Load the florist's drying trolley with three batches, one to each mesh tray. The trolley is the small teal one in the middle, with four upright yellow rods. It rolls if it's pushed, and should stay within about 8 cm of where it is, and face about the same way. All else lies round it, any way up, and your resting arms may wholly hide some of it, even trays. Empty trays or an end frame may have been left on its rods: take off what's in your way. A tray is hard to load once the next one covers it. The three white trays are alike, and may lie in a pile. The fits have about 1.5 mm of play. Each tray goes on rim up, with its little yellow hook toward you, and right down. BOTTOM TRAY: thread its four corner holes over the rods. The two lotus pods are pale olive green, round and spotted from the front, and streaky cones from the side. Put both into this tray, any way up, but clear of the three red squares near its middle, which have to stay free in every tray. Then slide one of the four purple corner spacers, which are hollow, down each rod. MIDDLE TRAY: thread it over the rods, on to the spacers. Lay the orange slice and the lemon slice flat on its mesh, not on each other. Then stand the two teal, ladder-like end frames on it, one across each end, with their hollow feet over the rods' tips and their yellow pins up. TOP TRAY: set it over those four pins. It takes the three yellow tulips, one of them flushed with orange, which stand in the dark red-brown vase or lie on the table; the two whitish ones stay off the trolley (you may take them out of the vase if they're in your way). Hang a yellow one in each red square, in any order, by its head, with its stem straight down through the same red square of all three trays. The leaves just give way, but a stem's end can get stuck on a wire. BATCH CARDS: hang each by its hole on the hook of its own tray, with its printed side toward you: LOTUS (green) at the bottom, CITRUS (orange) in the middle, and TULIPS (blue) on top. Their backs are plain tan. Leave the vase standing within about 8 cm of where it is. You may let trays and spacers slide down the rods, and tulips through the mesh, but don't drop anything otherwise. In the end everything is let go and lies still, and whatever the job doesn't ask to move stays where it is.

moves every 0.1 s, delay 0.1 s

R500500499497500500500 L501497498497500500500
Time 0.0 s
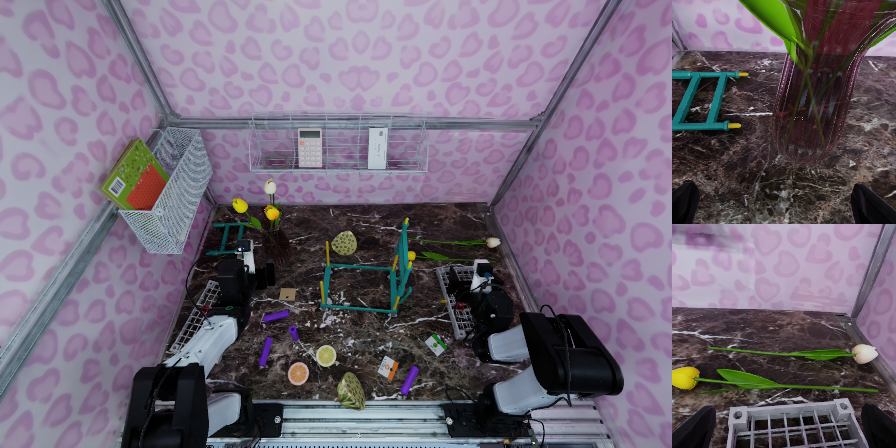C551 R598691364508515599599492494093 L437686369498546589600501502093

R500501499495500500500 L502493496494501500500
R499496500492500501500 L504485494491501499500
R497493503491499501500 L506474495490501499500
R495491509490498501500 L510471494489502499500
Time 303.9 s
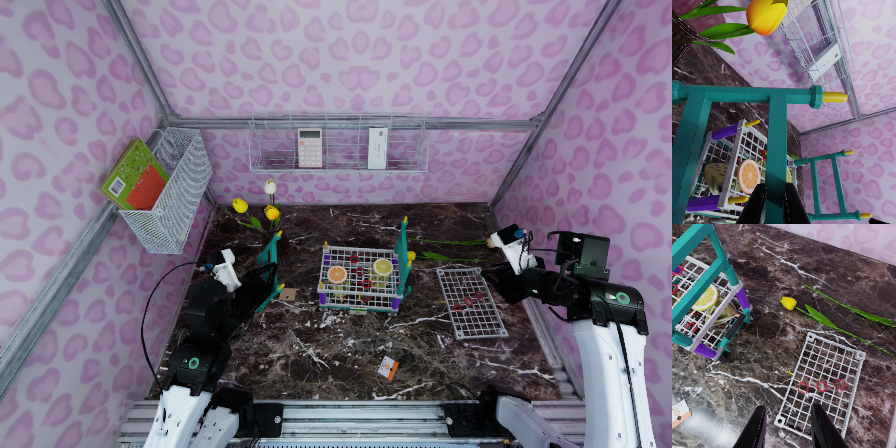C551 R587647337470570565591500542027 L464646341543523587550413499012

L531458527505508474490
L531456526506508474490
L533458524505509474490
L534458522505509475490
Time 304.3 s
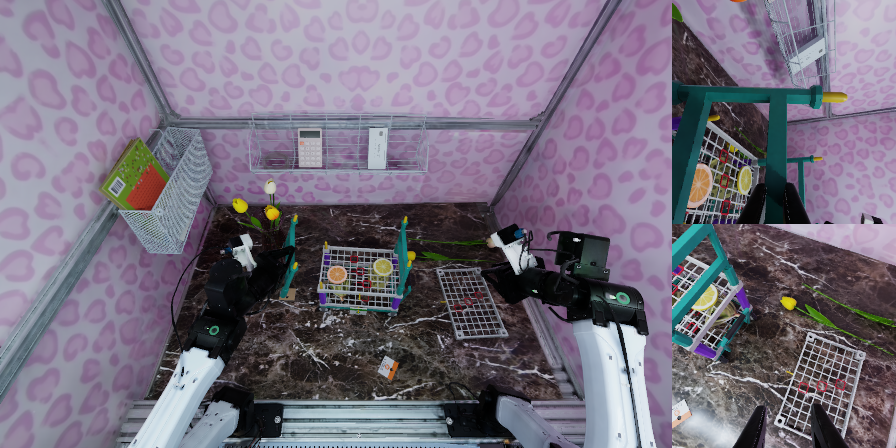C551 R587647337470570565591500542027 L474645351553517583529404501012

L533460520505509476490
L531465518505509478490
L520469511505506484490
L517475508505505487490
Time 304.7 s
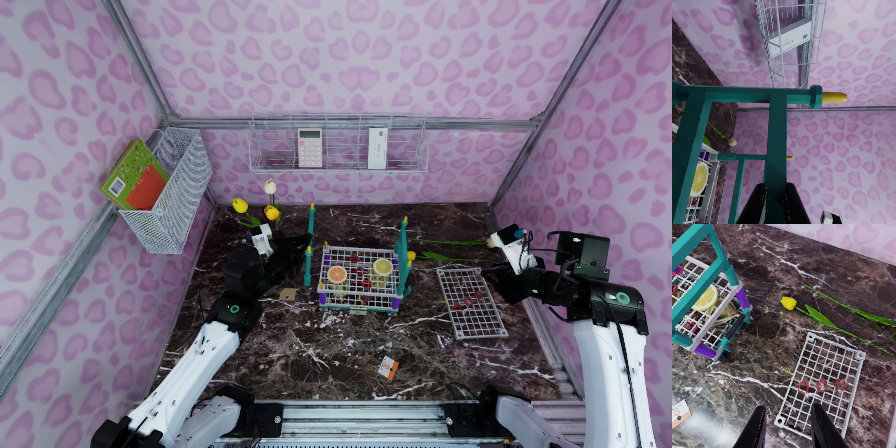C551 R587647337470570565591500542027 L485643358563508577510401503012

L514479506506504490490
L512482505506504492490
L508490504505503495490
L504494502504501496490
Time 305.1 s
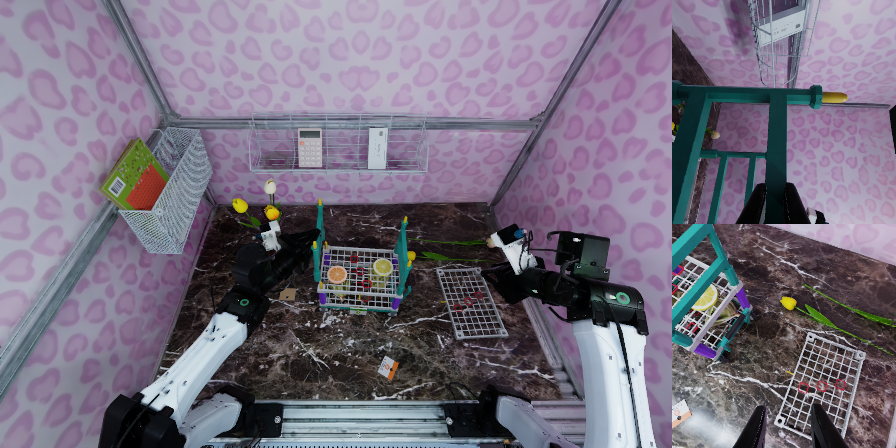C551 R587647337470570565591500542027 L489641361566502575501400502012

L503499501503501498490
L503503501
L503505501
L502505500501500500490
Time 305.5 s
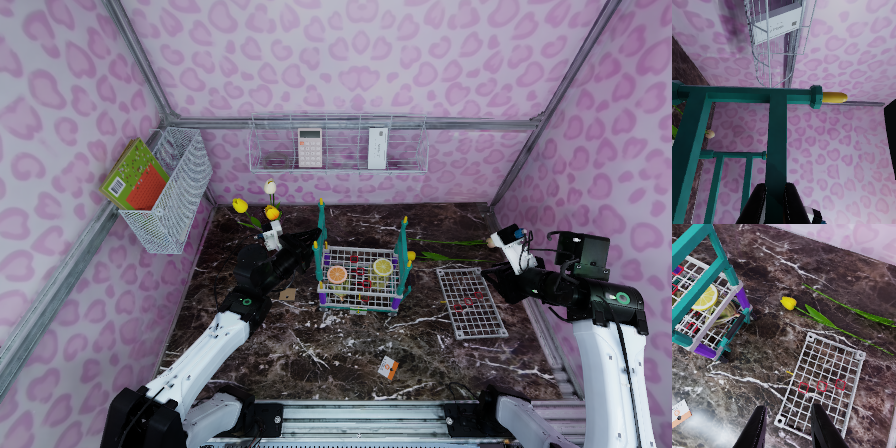C551 R587647337470570565591500542027 L490642361567500574499400501012

L502505500
L501505500500500500490
L501503501
hold
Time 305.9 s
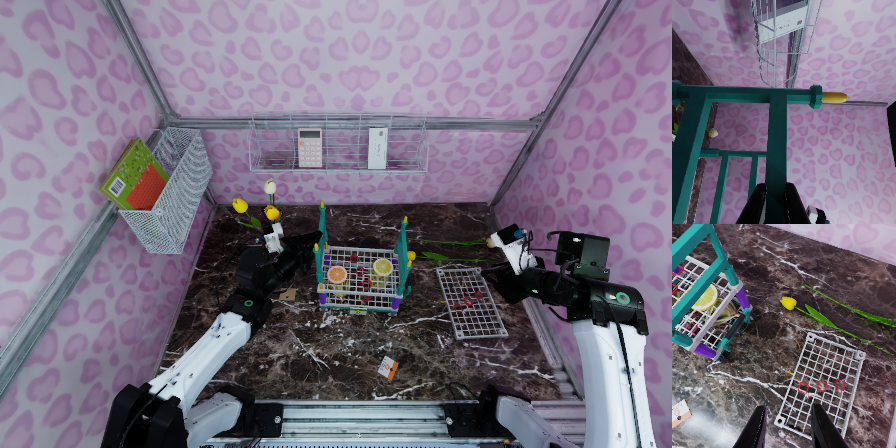C551 R587647337470570565591500542027 L490644361567501574499400502012

hold
hold
hold
hold
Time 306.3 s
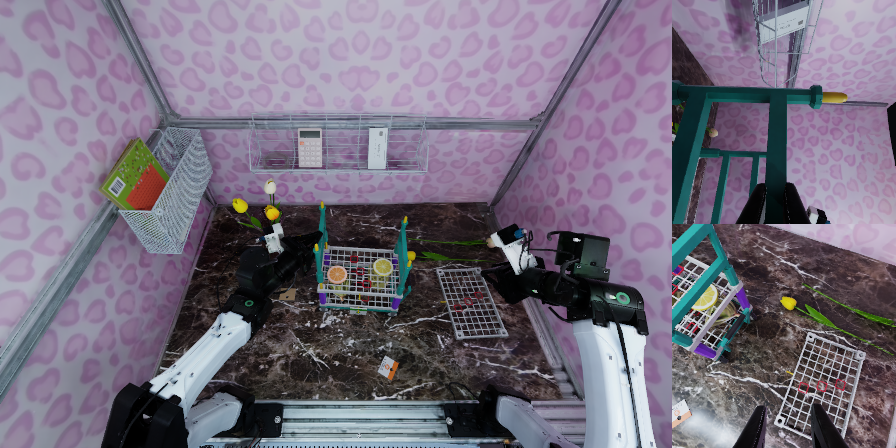C551 R587647337470570565591500542027 L490645361567501574499400502012

hold
hold
hold
hold
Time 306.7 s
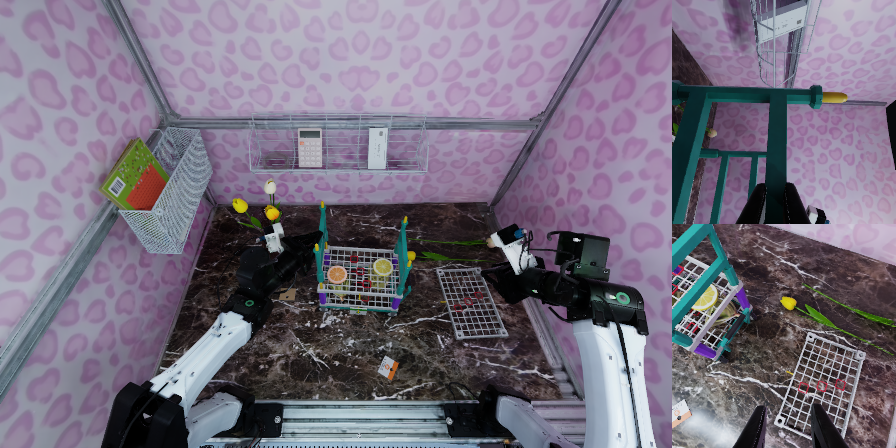C551 R587647337470570565591500542027 L490644361567500574499400501012

L500502500
L500504499
L500507499500500501490
L500508500
L500507500
L499507501
